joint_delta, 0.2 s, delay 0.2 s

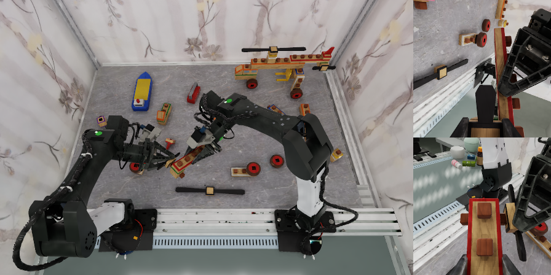R joints 46 113 89 -59 -69 -88, 167 78 181, -63 69 -36, 72 69 8, 31. L joints -3 67 43 -64 67 -11, 164 147 180, 0 -92 -40, 14 -39 91, 30. Camera -127 9 879, 47 2 -88, 1 -100 -2

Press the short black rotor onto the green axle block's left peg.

R498501510526501495469 L502524525462506523470
